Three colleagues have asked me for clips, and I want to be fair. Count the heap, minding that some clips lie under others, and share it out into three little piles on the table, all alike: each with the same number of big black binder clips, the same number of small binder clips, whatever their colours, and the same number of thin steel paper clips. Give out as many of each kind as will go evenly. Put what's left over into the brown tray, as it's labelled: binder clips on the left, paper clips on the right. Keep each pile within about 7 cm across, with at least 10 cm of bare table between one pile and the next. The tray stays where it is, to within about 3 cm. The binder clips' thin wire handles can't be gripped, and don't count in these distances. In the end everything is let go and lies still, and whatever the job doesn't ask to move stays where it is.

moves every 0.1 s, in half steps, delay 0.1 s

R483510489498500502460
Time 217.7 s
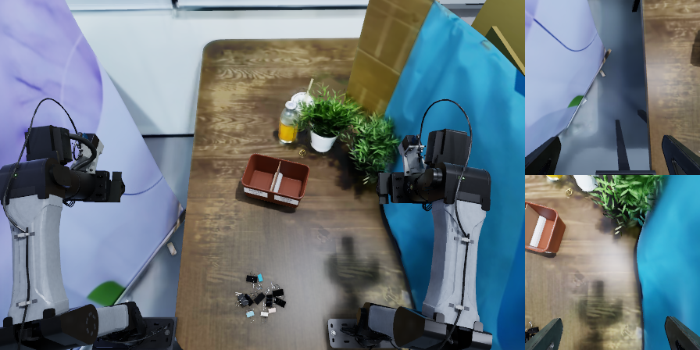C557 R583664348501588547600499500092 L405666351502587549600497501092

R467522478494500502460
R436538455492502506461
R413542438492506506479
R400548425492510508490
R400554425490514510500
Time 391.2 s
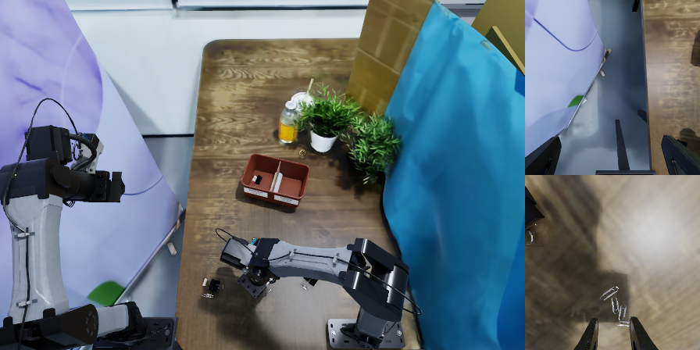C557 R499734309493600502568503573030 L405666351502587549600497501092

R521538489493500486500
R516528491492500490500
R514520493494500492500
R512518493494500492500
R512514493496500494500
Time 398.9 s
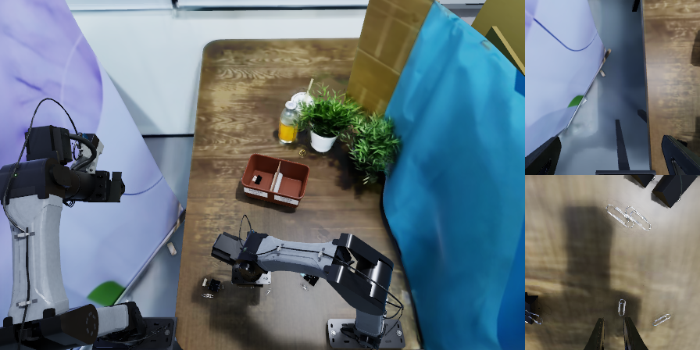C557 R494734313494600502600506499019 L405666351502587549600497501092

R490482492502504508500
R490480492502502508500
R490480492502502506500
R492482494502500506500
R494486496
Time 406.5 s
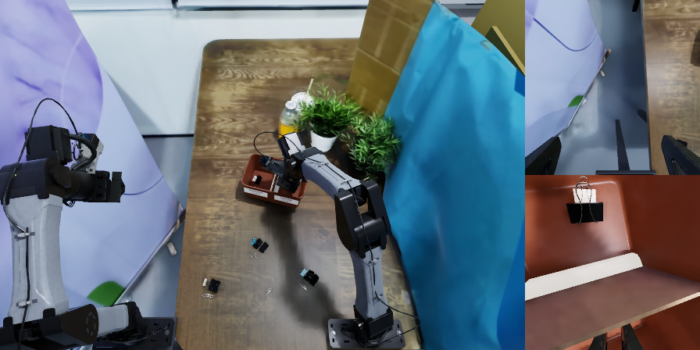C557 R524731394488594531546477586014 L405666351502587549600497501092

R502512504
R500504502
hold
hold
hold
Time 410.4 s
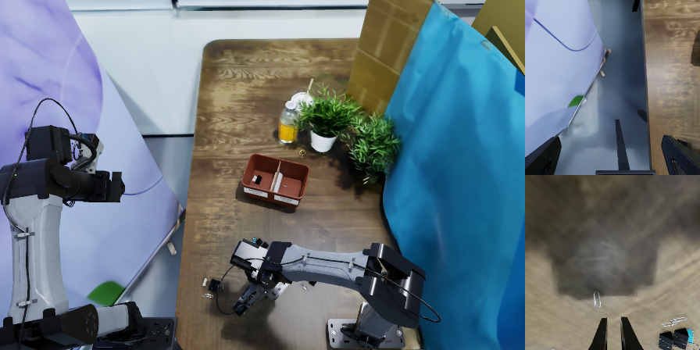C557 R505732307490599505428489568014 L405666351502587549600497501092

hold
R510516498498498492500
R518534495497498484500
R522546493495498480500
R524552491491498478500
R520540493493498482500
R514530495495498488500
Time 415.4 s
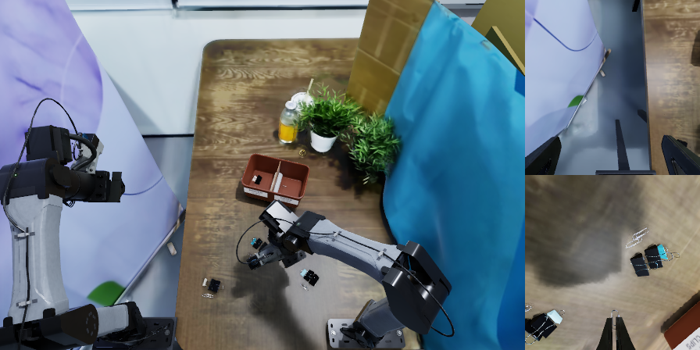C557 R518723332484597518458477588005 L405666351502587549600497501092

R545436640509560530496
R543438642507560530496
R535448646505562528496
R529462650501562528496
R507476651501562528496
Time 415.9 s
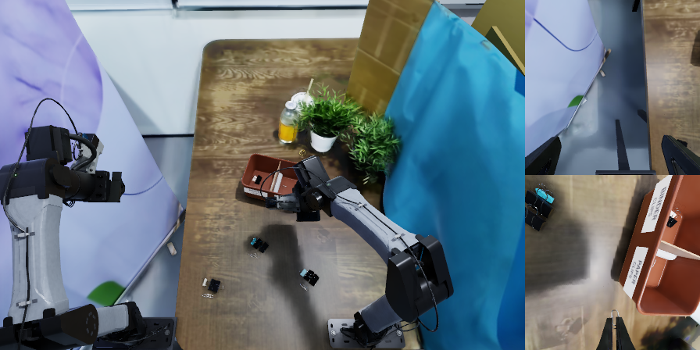C557 R529710362479591535501464593005 L405666351502587549600497501092

R491482654501564530496
R469504641501562528496
R462522630501560526496
R474564589489546513496
R485594555478530501496
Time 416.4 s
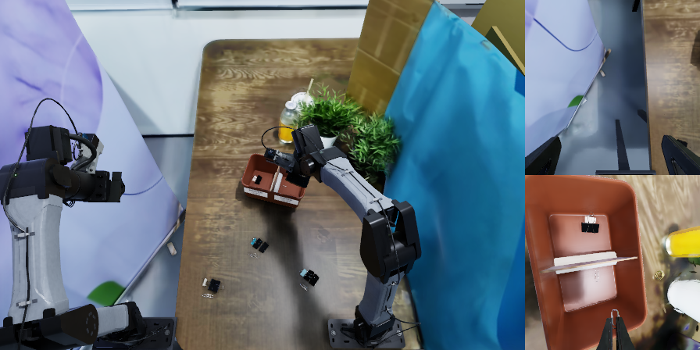C557 R525708390479586546539464584005 L405666351502587549600497501092

R495616526472518495496
R498622510470510491496
R498602502476506493496
R498580504482506495496
R496546506490504498496
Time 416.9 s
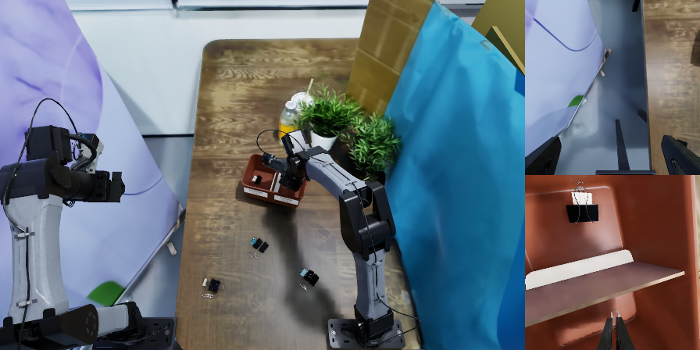C557 R525728393487593533546476586005 L405666351502587549600497501092

R496526508494504500496
R496516508496504500514
R496516508496504500509
R496516506496504500505
R498518506496504500500
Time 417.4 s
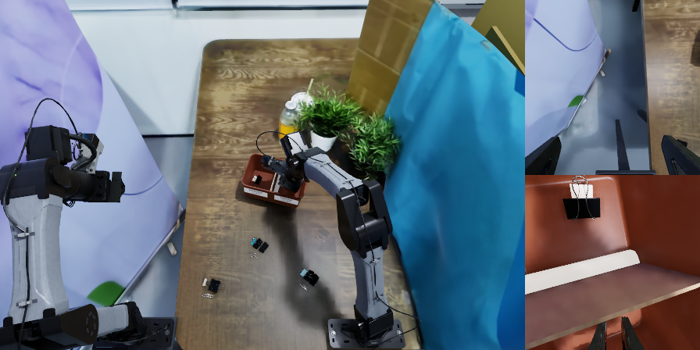C557 R525730394487594532546477586014 L405666351502587549600497501092

R498518504
R498512502
R498504502
hold
hold
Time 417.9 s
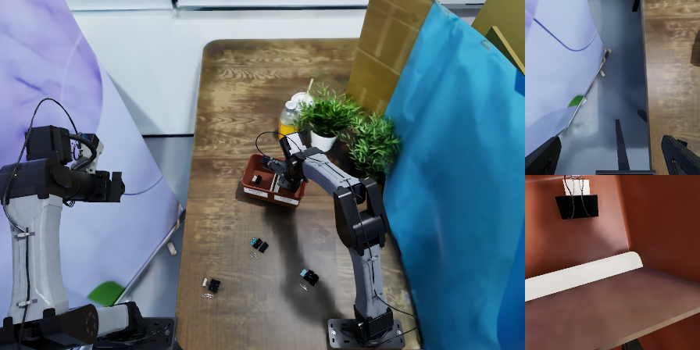C557 R525733394488594530547478585014 L405666351502587549600497501092

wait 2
R498468500506498502500
R498438504514498505500
R496390508524498509500
R496346510535498514500
R505340486533506516500
R516364459525514515500
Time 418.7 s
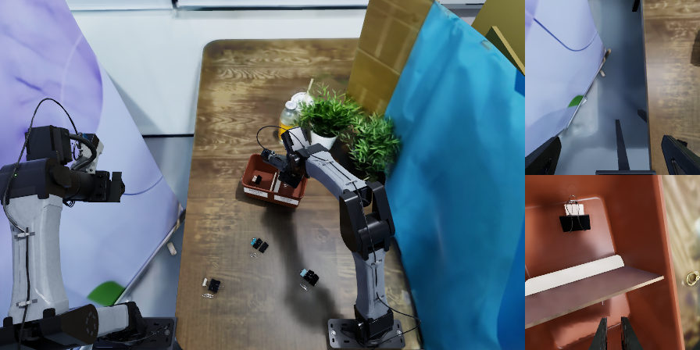C557 R524721396485591539549473583014 L405666351502587549600497501092

R539424408505534514500
R556466375491552516500
R577472364485566519540
R595458366483574521540
R608442379487578523540
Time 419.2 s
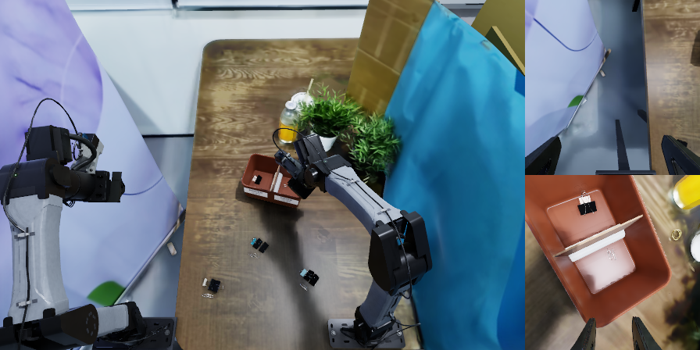C557 R534706373488591540572480566052 L405666351502587549600497501092

R615436391487580523540
R621440404487580521528
R614444411487576521509
R592458426491562518500
R569464443495548516500
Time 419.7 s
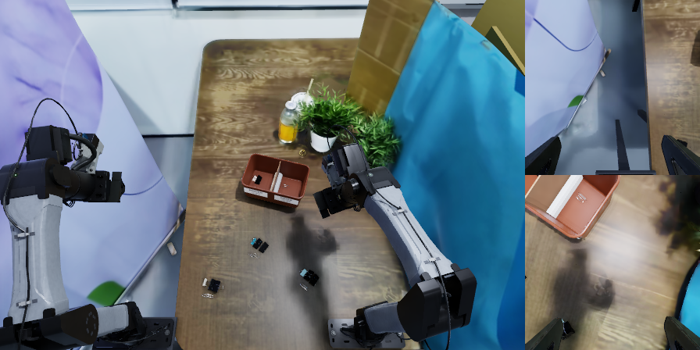C557 R555694355497594534595493529091 L405666351502587549600497501092

R544474462497532514500
R531476471499524512500
R515478485504514510500
R504478492508508508500
R502480496510504506500
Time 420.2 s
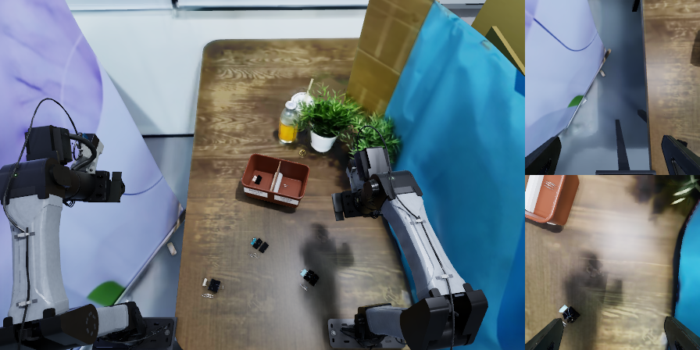C557 R563692349499596529599498510091 L405666351502587549600497501092

R502482496508502504500
R502482496508502504500
R502484496508502504500
R502486496506502504500
R500492498
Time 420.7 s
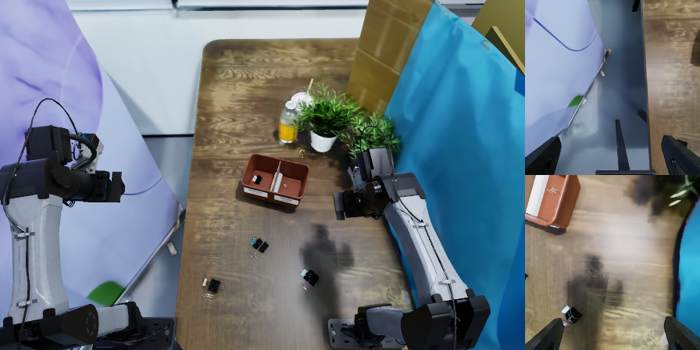C557 R564690348498595531600499509091 L405666351502587549600497501092

hold
hold
hold
hold
hold
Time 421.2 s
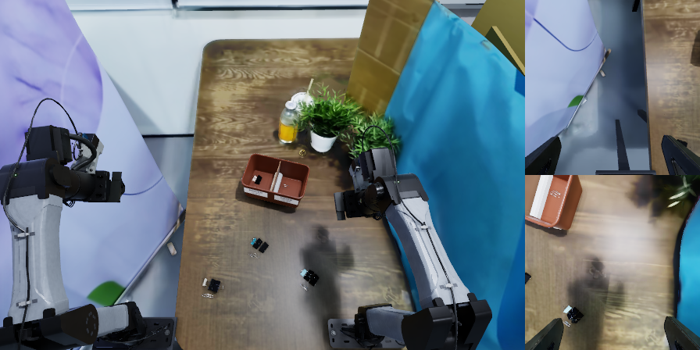C557 R563689348497595532600500509091 L405666351502587549600497501092

hold
hold
hold
hold
hold
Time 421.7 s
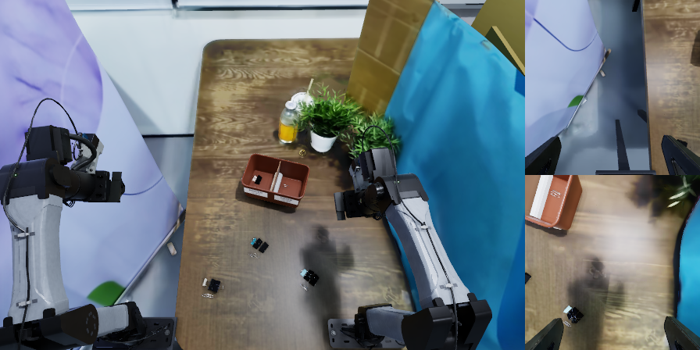C557 R563689348497595532600500509091 L405666351502587549600497501092

hold
hold
hold
hold
hold
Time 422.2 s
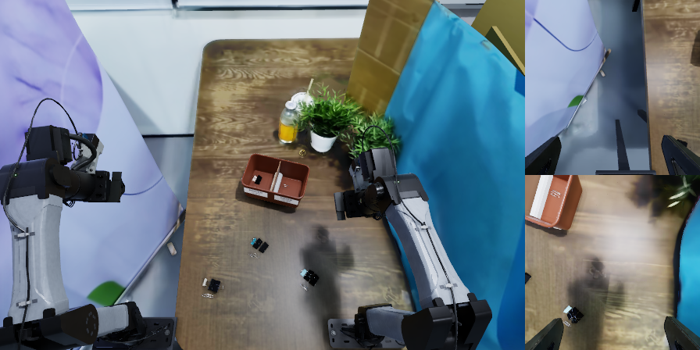C557 R563689348497595532600500509091 L405666351502587549600497501092

done
